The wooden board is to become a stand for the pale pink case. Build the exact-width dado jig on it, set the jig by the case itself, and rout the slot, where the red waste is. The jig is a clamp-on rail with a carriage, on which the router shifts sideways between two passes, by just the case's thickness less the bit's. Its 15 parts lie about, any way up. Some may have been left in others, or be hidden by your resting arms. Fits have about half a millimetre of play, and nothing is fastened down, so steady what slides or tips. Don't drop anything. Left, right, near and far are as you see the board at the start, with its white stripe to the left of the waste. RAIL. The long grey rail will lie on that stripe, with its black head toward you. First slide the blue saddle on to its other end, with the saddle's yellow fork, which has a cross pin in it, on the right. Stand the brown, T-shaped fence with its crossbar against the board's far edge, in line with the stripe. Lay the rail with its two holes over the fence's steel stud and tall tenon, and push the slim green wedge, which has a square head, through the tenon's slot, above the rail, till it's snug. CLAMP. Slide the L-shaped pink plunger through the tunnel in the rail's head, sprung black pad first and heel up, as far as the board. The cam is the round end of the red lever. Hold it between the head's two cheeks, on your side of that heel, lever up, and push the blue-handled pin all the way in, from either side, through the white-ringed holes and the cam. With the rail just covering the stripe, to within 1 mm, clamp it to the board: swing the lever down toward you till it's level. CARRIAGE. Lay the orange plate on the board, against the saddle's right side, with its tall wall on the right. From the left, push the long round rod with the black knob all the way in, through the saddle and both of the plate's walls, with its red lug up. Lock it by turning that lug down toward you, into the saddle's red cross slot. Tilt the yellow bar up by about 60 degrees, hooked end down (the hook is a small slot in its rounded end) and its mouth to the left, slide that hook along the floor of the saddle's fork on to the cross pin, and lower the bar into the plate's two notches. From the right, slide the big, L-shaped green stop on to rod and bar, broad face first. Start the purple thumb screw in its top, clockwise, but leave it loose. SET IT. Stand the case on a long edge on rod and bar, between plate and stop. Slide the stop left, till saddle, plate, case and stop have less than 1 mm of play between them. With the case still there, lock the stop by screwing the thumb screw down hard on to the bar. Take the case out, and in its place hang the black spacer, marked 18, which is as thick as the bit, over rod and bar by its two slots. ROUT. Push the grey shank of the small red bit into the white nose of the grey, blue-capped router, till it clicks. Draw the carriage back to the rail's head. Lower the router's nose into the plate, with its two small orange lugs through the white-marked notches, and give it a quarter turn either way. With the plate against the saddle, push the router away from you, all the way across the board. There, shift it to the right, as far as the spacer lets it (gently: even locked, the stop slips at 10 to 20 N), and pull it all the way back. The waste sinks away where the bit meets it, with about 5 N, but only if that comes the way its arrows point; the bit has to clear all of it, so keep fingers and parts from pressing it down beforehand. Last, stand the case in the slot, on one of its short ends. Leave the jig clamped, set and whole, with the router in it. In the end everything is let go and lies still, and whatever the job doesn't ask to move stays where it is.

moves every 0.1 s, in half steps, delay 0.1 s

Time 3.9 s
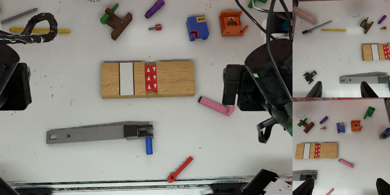C571 R552629309499578563600500502092 L444632309497577564600501504049

L558586593497532495491
L567592607499538494500
L574598616502542491500
L577598621506544490500
